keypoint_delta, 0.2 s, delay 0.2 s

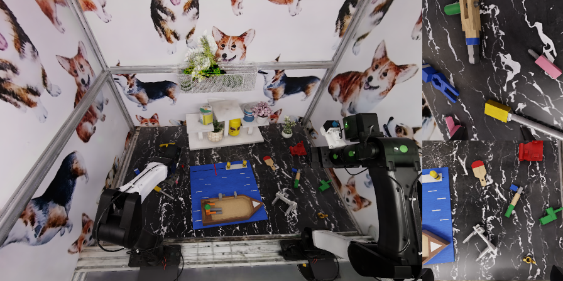R 373 518 370, -2 85 52, 100 0 3, 90. L -235 762 450, -34 87 35, 82 46 -34, 42. Camera 863, -1 75 66, 100 2 0

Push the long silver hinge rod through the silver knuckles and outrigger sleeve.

R500500500496500500505500500 L466475511516508445541531481
